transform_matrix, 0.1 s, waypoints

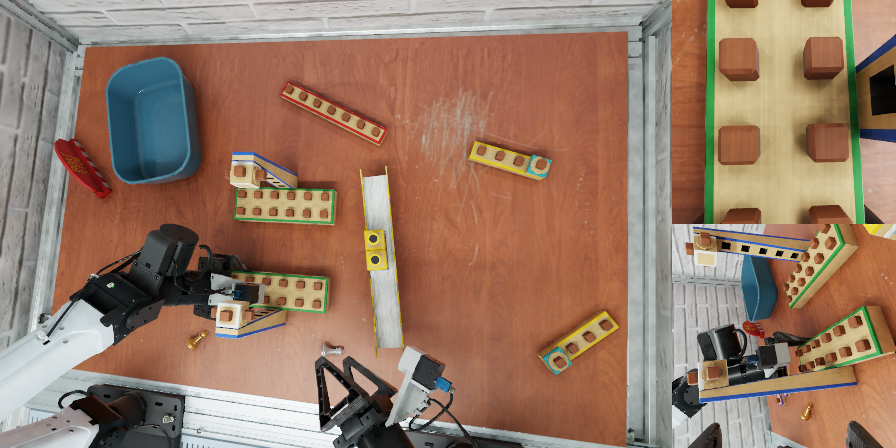R 170 -109 188, 67 63 -39, -20 -35 -91, 68. L 246 97 21, 0 -51 -86, -100 0 0, 63. Camera 318 -181 696, 9 17 -98, 7 -98 -17
right matrix: 0.719 -0.201 0.665 0.170 -0.687 -0.355 0.635 -0.109 0.108 -0.913 -0.393 0.188; gripper: 0.068
left matrix: 0.000 -1.000 -0.004 0.246 -0.862 0.002 -0.507 0.097 0.507 0.004 -0.862 0.021; gripper: 0.063

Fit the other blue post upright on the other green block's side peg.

right matrix: 0.714 -0.199 0.672 0.171 -0.691 -0.360 0.627 -0.109 0.117 -0.911 -0.394 0.188; gripper: 0.069
left matrix: 0.008 -1.000 -0.006 0.247 -0.862 -0.004 -0.507 0.095 0.507 0.009 -0.862 0.022; gripper: 0.022
